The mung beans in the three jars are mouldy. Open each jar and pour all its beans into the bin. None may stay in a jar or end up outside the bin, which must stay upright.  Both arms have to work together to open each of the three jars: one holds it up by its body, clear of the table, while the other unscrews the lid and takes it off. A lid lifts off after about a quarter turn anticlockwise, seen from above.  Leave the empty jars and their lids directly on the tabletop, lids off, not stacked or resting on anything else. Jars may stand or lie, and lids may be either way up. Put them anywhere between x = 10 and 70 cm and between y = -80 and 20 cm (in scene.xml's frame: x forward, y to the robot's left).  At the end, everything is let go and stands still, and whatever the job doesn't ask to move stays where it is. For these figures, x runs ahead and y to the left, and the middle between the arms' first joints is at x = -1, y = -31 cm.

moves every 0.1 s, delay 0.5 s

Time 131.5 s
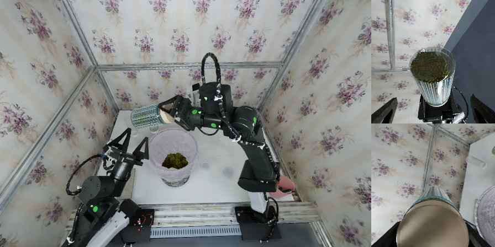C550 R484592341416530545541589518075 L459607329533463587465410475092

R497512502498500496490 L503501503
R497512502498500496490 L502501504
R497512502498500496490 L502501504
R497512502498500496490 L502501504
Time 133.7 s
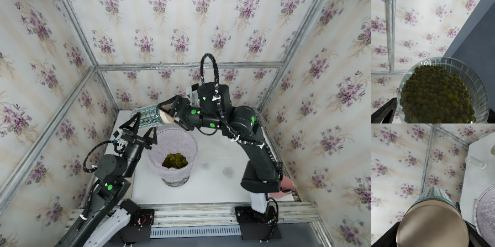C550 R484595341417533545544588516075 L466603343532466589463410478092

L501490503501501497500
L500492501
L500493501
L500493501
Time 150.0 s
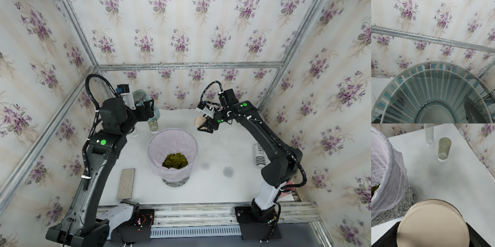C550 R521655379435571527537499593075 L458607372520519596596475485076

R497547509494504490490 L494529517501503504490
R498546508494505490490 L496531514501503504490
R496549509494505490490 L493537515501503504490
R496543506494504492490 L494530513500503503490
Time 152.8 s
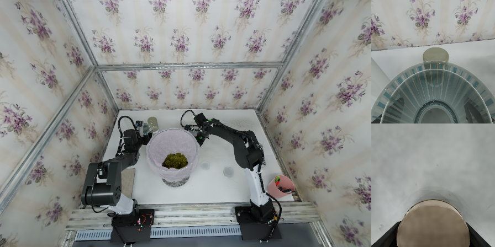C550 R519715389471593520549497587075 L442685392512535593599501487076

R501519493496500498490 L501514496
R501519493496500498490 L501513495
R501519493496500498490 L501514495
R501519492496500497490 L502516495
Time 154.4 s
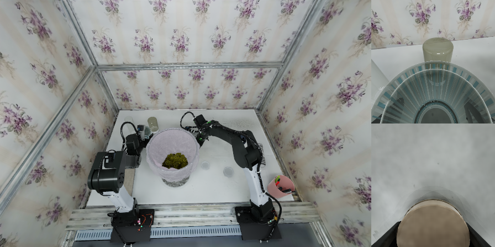C550 R519718389471594519549497587075 L441694393512531594599502487076

R501509496 L502512493497502498490
R501509495 L502512493497502498490
R501509496 L502511493497502498490
R501509496 L501510494497502499490
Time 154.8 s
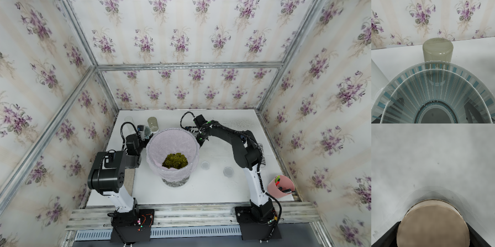C550 R519718389471594519549497587075 L441694393512531594599502487076

R501509496 L501506496
R501509496 L501503498
R501509496 L501503498
R501507496 L501503498
R500504497 L501503498
L501503498
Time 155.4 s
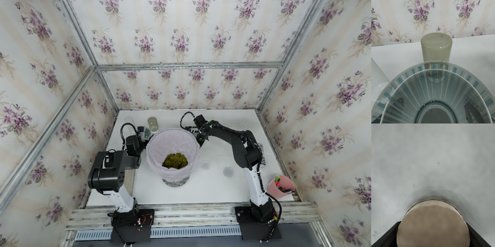C550 R519718389471594519549497587075 L442696392513532594599501486076

L500503498
L500503498
L500503498
L500503499
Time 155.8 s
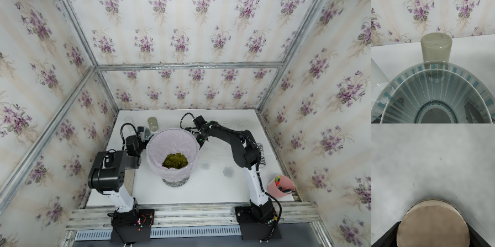C550 R519721388472595517549499587075 L442696391513532594599501486076

L500502499
L500502499
L500502499
L500502499
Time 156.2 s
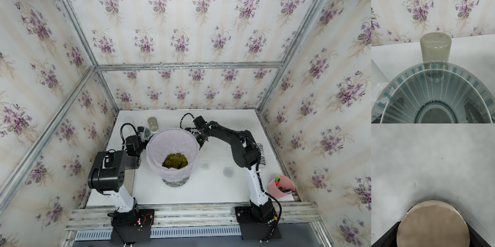C550 R519721388473595517549499587075 L442697391514533593599501485076

L500502499
L500502499
L500502499
L500502499
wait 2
R500500500500500501520 L500501500500500500518
R500500500500500501520 L500501500500500500518
R500499500500500501515 L500501500499500500514
L500506498
L499508498496500499500
L499508498496500499500
R502490499 L499503489496499499500
R503481498 L499497481496499500500
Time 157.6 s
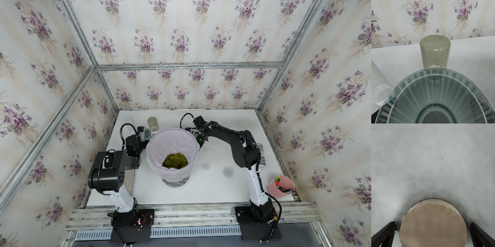C550 R519721388473595517549499587093 L442695392514530594599501485092

R505468496 L496488465496499500500
R505455497 L494482454496499500500
R504447497502500502500 L490485452494499499500
R504445498503500502500 L490492454492500499500
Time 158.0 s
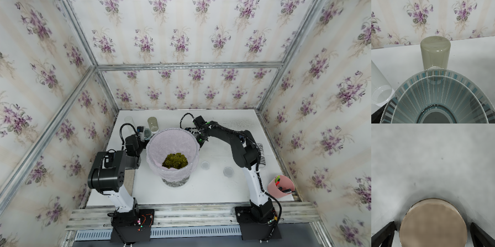C550 R519721388473595517549499587093 L442695391514530594599501485092

R505452497503500502500 L488501465489500498500
R507461495 L489507473487500498500
R507471495 L498514484486501498500
R506476497 L505516492487502498500
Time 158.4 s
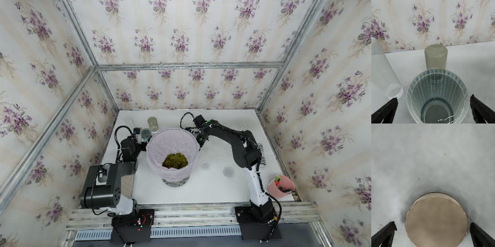C550 R520715386474595515549500587093 L439683381513523596599503486092

R505478499 L509512499490503498500
R505479500 L508507501492502498500
R504480501 L510506500494502499500
R504480502 L512507498494502499500
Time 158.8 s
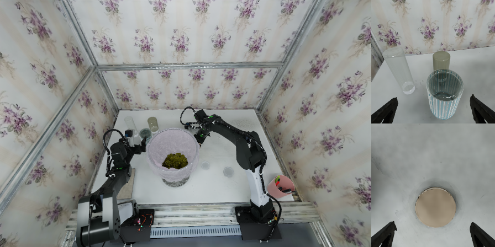C550 R520705386473595516549499587093 L434677372511526596599503488092

R503480502503499502500 L509508497494501499500
R502480503503499502500 L505508497494499499500
R502481503503500502500 L501507497495498499500
R502483502503500502500 L501506497495498499500
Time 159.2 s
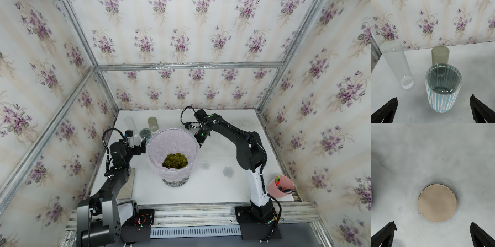C550 R521705385474595515549500587093 L436678373513528595599502486092

R503485501 L500506497495498499500
R503485501 L500506497495498499500
R503485501 L500506498495498499500
R503485501 L500506498495498499500
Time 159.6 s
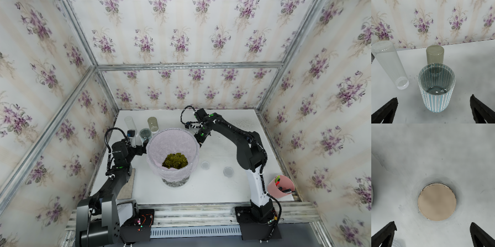C550 R521704385474595515549500587093 L438678372515529594599502484092

R503486501 L500506498495498499500
R502490500 L500506498495498499500
R500496499 L500506498495498499500
R500501498 L500506498495498499500
R500504498 L500504498496499499500
R500504498 L500502499
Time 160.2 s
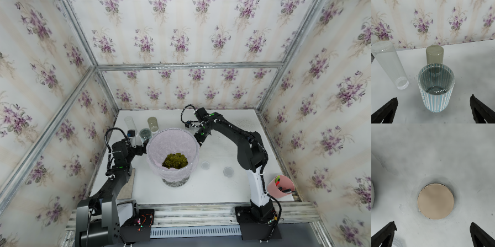C550 R521701386473595517550499587093 L438678372515529595599502484092

R499505498
R499504498
R499504498
R499504498
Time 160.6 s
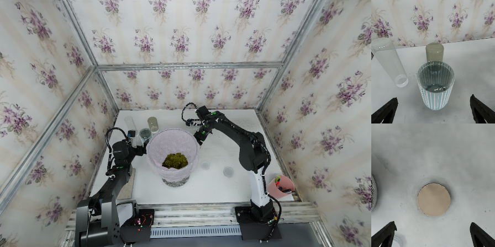C550 R521699386472594519550498586093 L438679372514532594599501485092

R499504499
R499504499
R499504499
R499504499
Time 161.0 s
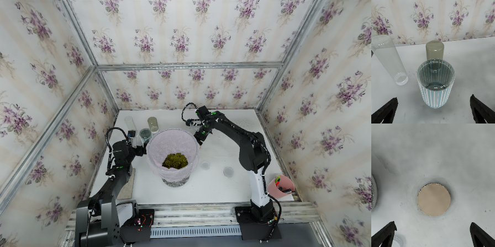C550 R521699386472594519550498586093 L438680372514533593599500485092

R499504499
R499504499
R499504499
R499504499
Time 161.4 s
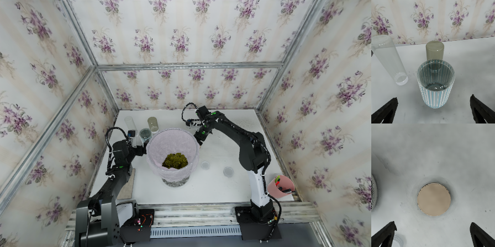C550 R521699386472594518550498587093 L438680372514533593599500485092

R499504499
R499504499
R500504499
R500504499
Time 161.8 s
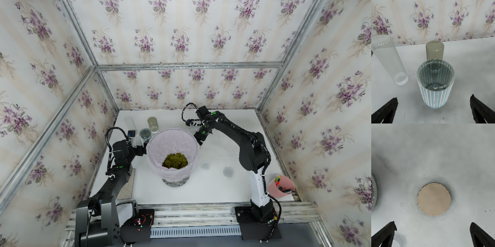C550 R521699386472594518550498587093 L438680372514533593599500485092

R500504499
R500504499
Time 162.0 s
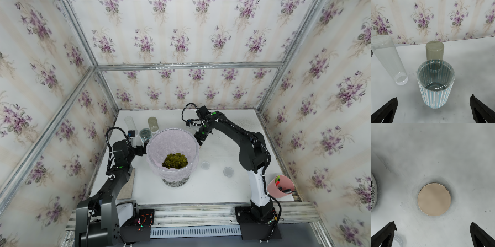C550 R521699386472594518550498587093 L438680372514533593599500485092

done
